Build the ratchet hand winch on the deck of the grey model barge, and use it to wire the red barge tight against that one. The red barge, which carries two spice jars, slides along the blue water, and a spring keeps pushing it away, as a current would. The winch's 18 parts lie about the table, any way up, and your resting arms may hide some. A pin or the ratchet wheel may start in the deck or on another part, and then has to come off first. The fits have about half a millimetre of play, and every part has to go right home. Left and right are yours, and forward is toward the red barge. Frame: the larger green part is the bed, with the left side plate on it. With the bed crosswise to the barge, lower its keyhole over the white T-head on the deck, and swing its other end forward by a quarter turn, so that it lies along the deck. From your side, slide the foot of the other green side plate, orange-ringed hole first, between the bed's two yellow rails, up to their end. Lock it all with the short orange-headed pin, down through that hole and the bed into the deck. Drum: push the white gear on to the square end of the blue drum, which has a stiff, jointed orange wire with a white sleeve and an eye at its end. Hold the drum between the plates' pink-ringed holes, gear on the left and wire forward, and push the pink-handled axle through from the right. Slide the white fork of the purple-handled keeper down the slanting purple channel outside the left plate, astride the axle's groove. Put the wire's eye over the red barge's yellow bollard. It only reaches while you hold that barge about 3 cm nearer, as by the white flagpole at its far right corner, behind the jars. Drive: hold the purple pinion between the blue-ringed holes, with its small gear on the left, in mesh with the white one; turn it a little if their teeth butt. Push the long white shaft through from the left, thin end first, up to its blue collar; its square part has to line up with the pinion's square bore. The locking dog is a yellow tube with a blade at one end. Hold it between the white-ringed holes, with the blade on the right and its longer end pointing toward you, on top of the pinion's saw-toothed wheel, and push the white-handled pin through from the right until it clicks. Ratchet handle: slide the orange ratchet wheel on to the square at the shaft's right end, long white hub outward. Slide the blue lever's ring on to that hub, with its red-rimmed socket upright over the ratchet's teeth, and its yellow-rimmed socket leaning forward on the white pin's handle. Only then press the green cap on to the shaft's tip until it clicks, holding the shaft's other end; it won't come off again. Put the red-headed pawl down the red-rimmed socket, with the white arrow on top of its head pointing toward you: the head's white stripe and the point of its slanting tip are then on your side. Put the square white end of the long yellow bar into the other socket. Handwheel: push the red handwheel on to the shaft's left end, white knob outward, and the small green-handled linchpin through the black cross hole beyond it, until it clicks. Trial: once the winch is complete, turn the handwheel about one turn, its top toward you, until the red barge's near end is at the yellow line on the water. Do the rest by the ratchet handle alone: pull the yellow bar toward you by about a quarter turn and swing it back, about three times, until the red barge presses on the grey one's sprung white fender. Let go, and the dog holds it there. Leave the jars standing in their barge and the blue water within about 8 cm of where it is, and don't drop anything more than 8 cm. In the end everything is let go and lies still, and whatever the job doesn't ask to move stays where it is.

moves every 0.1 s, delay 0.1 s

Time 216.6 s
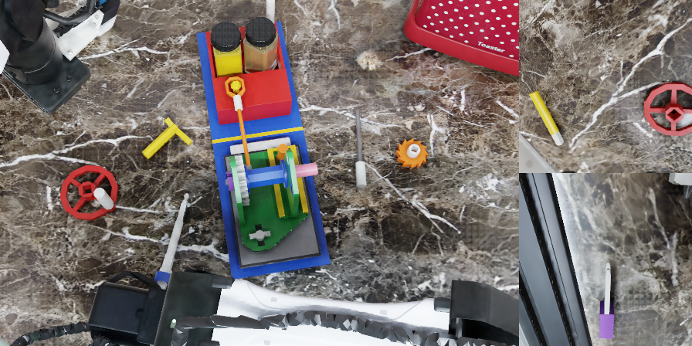C569 R484695265496600500513500599020 L435667341484596521574526438037

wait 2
R498508501499501500500
R496514503
R495523504498502500500
R493530506498503500500
R493535504498503500500
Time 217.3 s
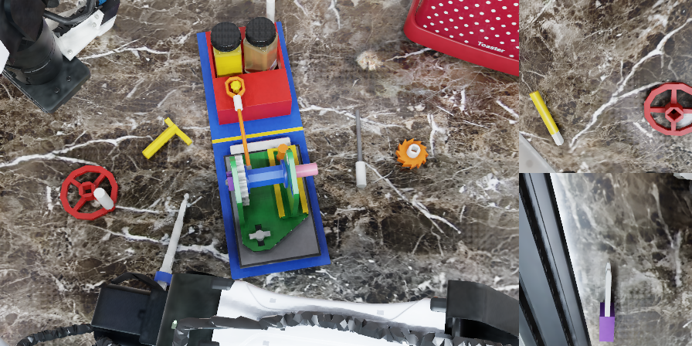C569 R485698265497600500513500599020 L434667341484596521574526438037

R494536505498503500500
R494530504
R494525503
R495521502499502501500
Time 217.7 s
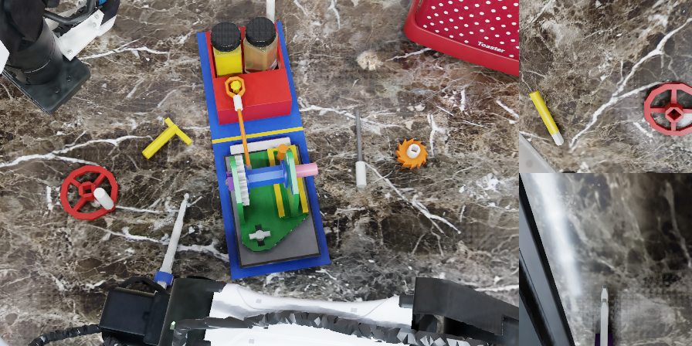C569 R485707266499600500515500599020 L434667341484596521574526438037

R497519502498501500500
R497515502
R497512502
R497509502
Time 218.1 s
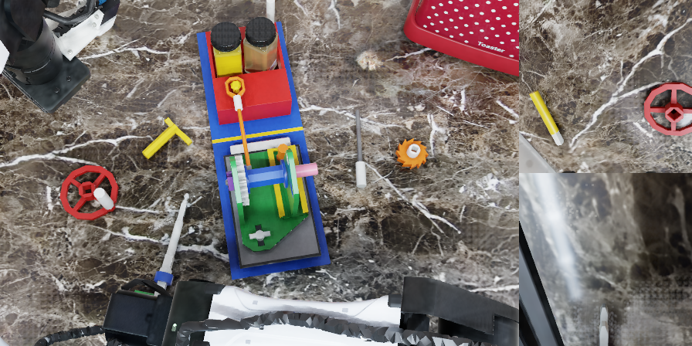C569 R485710266498600500515500599020 L434667341484596521574526438037

R497508501
R498508501
R498508501
R498507501
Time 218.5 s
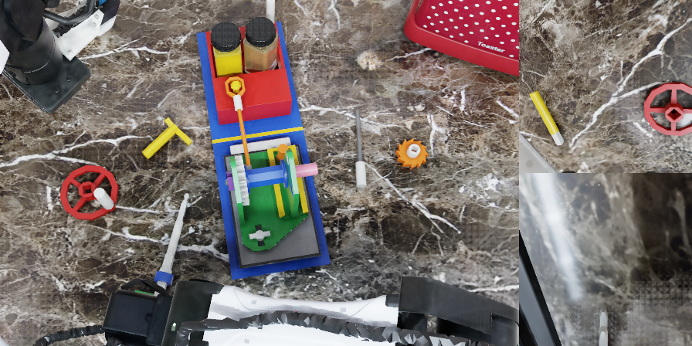C569 R485711266498600500515501599020 L434667341484596521574526438037

R498504501
hold
hold
hold
